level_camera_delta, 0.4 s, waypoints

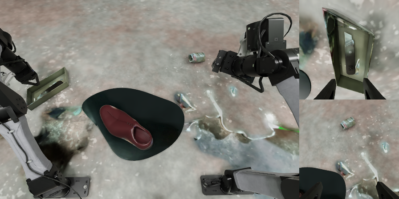R 278 434 368, 0 79 62, 95 18 -24, 88. L -511 608 425, 5 100 2, -70 2 71, 45. Camera 724, 2 88 48, 100 -2 0

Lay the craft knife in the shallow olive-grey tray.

R500500500500500500501 L499498501502500500501
